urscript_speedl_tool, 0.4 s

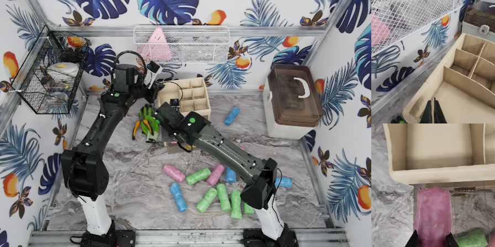R -42 707 438, -18 83 53, 98 13 14, 26. L -93 648 617, 64 43 63, 69 3 -72, 5. Camera 944, 1 83 56, 100 -1 0

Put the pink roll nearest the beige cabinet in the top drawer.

speedl(in_tool([-0.011, 0.004, 0.014, -0.01, 0.00, 0.00]), a=5) # right
rq_move(198) # right
speedl(in_tool([0.000, 0.000, 0.000, 0.00, 0.01, 0.01]), a=5) # left
rq_move(240) # left
